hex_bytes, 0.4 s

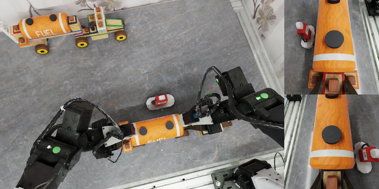R 140 631 82, -69 71 -16, -22 1 98, 31. L -55 629 41, 68 72 13, 20 -1 -98, 31. Camera 759, 0 96 27, 100 0 0

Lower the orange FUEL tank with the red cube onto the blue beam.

8F88387927B98D8793FFF9367B577085C9028A0FFF
